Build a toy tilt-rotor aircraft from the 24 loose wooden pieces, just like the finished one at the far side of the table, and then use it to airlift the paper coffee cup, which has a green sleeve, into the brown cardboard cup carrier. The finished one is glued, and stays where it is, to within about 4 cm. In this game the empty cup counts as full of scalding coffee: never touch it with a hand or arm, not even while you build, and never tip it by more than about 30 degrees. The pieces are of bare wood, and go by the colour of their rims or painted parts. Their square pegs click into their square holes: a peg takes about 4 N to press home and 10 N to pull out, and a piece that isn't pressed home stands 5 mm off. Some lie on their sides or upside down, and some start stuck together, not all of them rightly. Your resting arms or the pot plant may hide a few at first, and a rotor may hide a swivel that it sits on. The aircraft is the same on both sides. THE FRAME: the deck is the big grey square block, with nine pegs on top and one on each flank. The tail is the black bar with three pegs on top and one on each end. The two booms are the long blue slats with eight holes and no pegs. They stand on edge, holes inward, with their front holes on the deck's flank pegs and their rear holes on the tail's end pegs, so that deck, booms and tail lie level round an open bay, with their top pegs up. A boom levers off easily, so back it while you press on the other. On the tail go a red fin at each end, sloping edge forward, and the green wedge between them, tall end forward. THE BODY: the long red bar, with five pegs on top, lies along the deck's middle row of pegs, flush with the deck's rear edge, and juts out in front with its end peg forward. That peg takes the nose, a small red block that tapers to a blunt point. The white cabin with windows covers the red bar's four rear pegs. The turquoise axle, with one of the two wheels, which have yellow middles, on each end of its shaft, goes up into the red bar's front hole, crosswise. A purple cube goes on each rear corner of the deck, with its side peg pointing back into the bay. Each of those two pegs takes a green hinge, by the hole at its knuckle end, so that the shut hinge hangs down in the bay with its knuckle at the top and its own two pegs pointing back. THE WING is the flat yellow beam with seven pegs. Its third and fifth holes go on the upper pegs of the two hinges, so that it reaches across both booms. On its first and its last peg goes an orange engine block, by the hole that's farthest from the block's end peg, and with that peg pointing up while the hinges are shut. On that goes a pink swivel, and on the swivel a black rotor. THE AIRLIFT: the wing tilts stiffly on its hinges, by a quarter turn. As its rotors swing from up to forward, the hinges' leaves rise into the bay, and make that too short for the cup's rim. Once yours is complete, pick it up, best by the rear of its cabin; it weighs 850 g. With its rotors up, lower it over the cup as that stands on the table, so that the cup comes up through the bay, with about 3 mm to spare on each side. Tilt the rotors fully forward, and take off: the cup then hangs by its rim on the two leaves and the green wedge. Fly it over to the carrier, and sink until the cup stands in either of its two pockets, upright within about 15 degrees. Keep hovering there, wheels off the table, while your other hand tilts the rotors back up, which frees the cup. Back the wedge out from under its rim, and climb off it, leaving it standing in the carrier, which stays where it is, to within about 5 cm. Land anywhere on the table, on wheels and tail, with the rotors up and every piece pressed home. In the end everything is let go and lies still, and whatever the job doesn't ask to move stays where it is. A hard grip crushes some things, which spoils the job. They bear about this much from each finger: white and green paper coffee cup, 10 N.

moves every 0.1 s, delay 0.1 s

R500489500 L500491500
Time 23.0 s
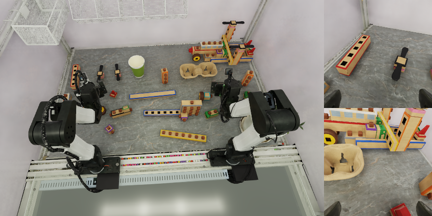C562 R581691390520538590598486485092 L404684384460530586591501542092

R499479501 L500481501
R497463503500499500500 L500466502500500500500
R496449507500499501500 L500452505501501500500
R491454509495497503500 L503457508495503500500
R486469506488496504500 L506473507488505500500
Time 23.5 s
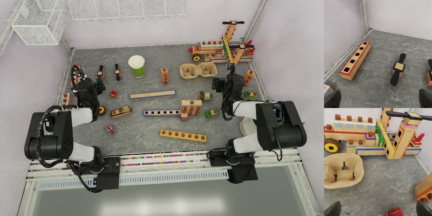C562 R580675393519538591598486485092 L405671385462530587591500540092

R482484500481495505500 L508488504481507500500
R479490493478494506500 L510496499478509500500
R479485486479494506500 L511493493477510499500
R480479480480494507500 L511488488479510499500
R481475473480495507500 L511484482479510498500
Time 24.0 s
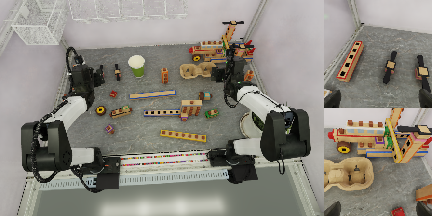C562 R574669393512556582599488494092 L409667387471549582595505531092

R482474467480495507500 L511483477479510498500
R483475460480496507500 L511483471479509497500
R485476455480496506500 L511483467480509497500
R490483461484497505500 L508488471484507498500
R492483459484498504500 L507488469485506498500
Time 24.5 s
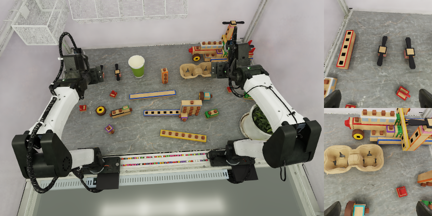C562 R569657382504573568600494501092 L414660379483568571598506518092

R492482456484498504500 L507487466485506498500
R492479458486498504500 L507483468487505498500
R493477456487498505500 L507478464489506497500
R495480454487499504500 L507480462489505497500
R495482455488499504500 L507482462489505497500
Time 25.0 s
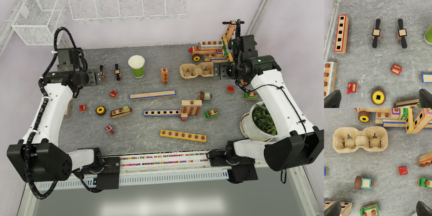C562 R568651371500582557600497503092 L418655369490578562599504511092

R496486464491499503500 L505486471491504498500
R498492474494499502500 L504489474492504498500
R498495484496500502500 L503490476493503498500
R498496490 L503489477494502498500
R497494493 L502487480496502499500
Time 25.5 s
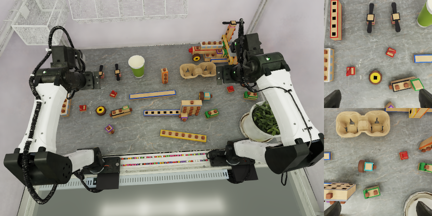C562 R567649363499587550600499504092 L420652361496584554600501507092

R497493495 L502487482497502499500
R497493495 L501488484498502499500
R498493496 L501489485498502500500
R499495497 L501489486498501500500
R500497498 L501489487498501500500
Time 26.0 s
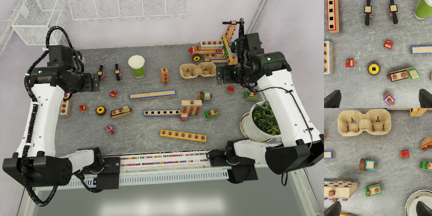C562 R567647362498587550600500504092 L421650357497586550600500506092

L500489490
L500491492
L500492494
L500493495
L499492496
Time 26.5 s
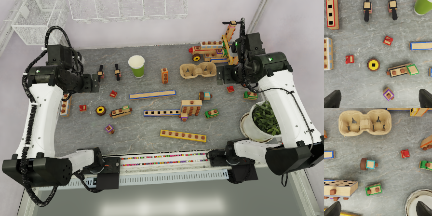C562 R567647362498587550600500504092 L421650355498587549600499505092

L499492496
L499493497
L499495498
L499498499
hold
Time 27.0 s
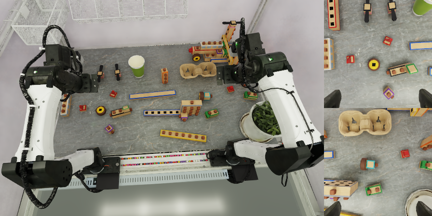C562 R567647362498587550600500504092 L422647354498587550600500505092

hold
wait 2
L510504511498508501486
L520507522496516503486
L529511530495522504478
L534515533494526504484
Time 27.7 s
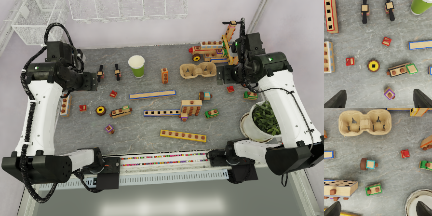C562 R567647362498587550600500504092 L426650360502589545600502491068

L524510523498519503492
L525508524499519503491
L529509524499520503491
L526508522499517502495
L529514522498518502500
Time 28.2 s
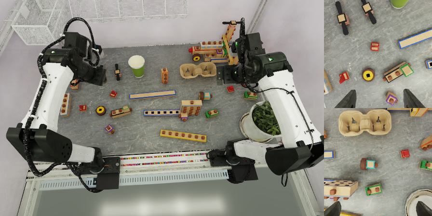C562 R567647362498587550600500504092 L434654368509592538595504468056

L531515522498520502500
L529511520500518502500
L532516520499519502500
L534518518499520502500
L531515517499517501500
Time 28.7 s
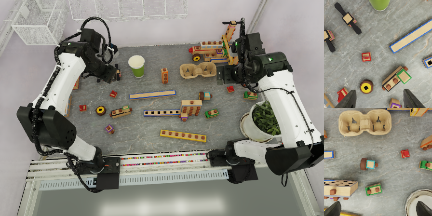C562 R567647362498587550600500504092 L444659376514594532585505448056

L534519517499519501500
L535520516498520501500
L533517514499518501500
L536521512498519501500
L537523510498519501500
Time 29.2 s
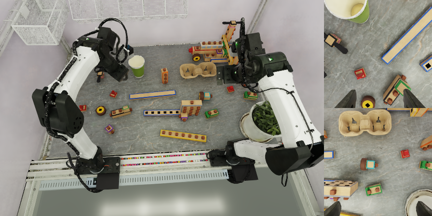C562 R567647362498587550600500504092 L455666381518595525572505430056

L535521510498518501500
L537525508498519501500
L538527506498520501500
L536525505498518500500
L538527504498519500500
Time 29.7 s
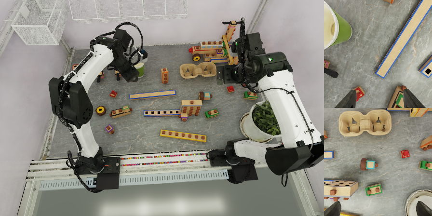C562 R567647362498587550600500504092 L466674385521596519556504417056

L539529502497519500500
L537527501498518500500
L538530498497519500500
L538532496497520500500
L537530496497519500500
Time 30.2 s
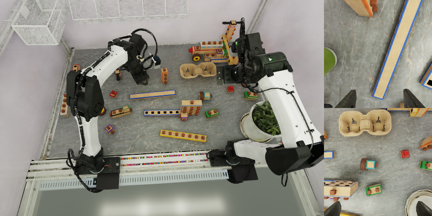C562 R567647362498587550600500504092 L479685387523597511534502406056

L536533493497518500500
L534532491497517500500
L530529491497515500500
L527526492497513500500
L520519493497510499500
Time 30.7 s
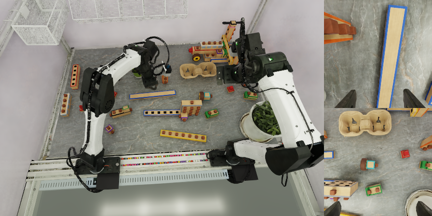C562 R567647362498587550600500504092 L489694386524597505517501401056

L515518493497507499500
L512518493497505499500
L512519493497504500500
L512521492497504500500
L512521491497504500500
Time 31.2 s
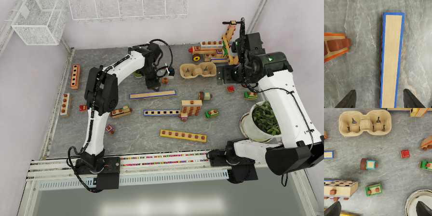C562 R567647362498587550600500504092 L492697386525597504512501401056

L511520491497503500500
L509520491496503500500
L508521489496503501500
L506520488495502501500
L506517488495502501500
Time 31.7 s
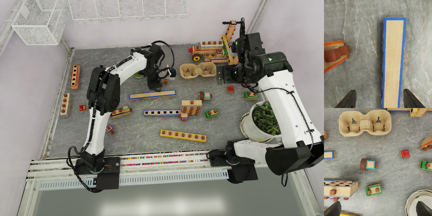C562 R567647362498587550600500504092 L494699387525597505511502401056

L504516488495502501500
L504516488495502501500
L504516488495502501500
L504516488495502501500
L503514489496501501500
L501510491497501501500
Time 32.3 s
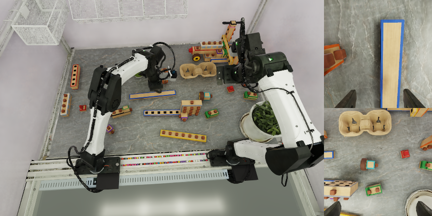C562 R567647362498587550600500504092 L495702385525597501509499400056

L500504496
hold
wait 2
L501504497501499499500
L503507494502499497500
L503506494502499497500
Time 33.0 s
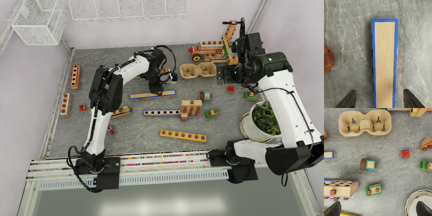C562 R567647362498587550600500504092 L494706383524597499509497400056

L505497499503499497500
L509488506505499496500
L508490507504498496500
L507493504503498497500
L506496503503498498500
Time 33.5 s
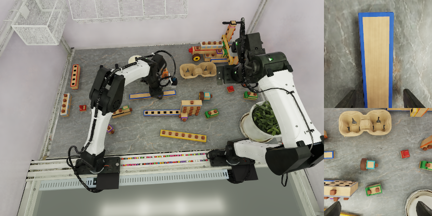C562 R567647362498587550600500504092 L496709382526597500509498400056

L505499501
L504499501
L503500501
L503501502
L502501501
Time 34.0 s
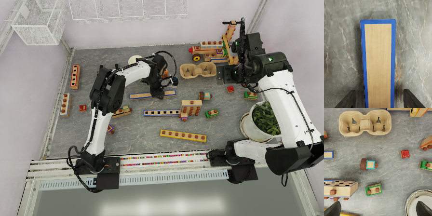C562 R567647362498587550600500504092 L497710383527596502509499400056

hold
hold
hold
L500500499500499500460
L500500499500499500460
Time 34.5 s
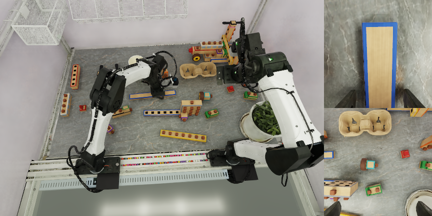C562 R567647362498587550600500504092 L497710383527596502510500400036

L499500500500499500464
L499499500500500500470
L499499500500500500470
L499499500500500500470
L500489500
L500479500
L493462503500499500490
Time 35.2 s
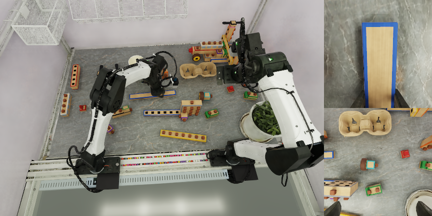C562 R567647362498587550600500504092 L497710383527596502510499401031

L486445506500498500490
L474445512502497499490
L463451514503496499490
L452461515503496499490
L462472511
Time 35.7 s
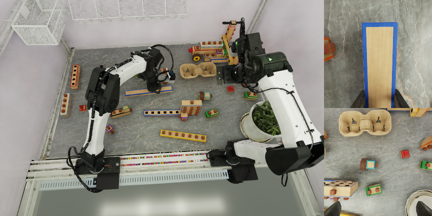C562 R567647362498587550600500504092 L489699385526597503516498401031

L463480505501500500490
L463482502501500500490
L457481501501500499490
L465478503
L463477504503499498490
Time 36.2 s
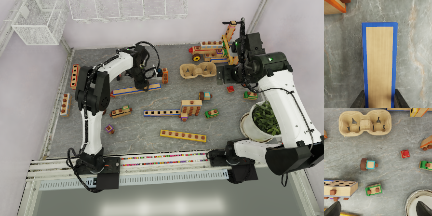C562 R567647362498587550600500504092 L473699386524597501521496402031

L463478501503500498490
L458480498502499499490
L466480500503500499490
L465480498503500499490
L464481495503500499490
